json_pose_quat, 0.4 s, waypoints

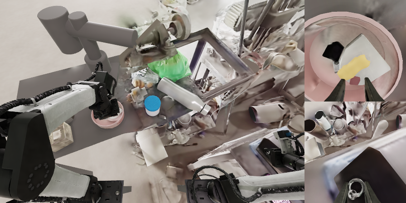R 150 -533 -40, 53 2 -85, 1 -100 -2, 26. L 309 200 49, 16 6 -99, 28 -96 -1, 31. Camera 22 1 623, 53 0 -85, -1 -100 -1
{"right": {"position": [0.150, -0.533, -0.040], "rotation": [0.008, -0.961, -0.001, -0.276], "gripper": 0.026}, "left": {"position": [0.309, 0.200, 0.049], "rotation": [0.017, -0.986, -0.140, -0.084], "gripper": 0.031}}

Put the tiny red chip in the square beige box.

{"right": {"gripper": 0.021}, "left": {"position": [0.304, 0.200, 0.050], "rotation": [0.018, -0.987, -0.141, -0.080], "gripper": 0.030}}
